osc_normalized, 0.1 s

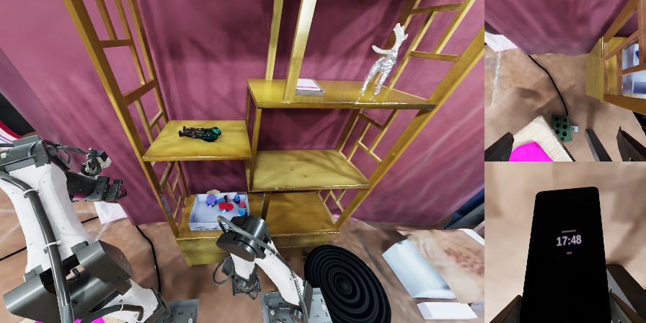R 115 -65 200, 7 -4 -100, 5 -100 5, 75. L 275 389 697, 49 1 -87, 1 -100 0, 92. Camera -83 0 1107, 78 -8 -62, -8 -100 4

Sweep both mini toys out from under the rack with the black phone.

[0.003, 0.002, 0.000, 0.000, 0.000, 0.000, 0.26, 0.000, 0.000, 0.000, 0.000, 0.000, 0.000, -1.00]
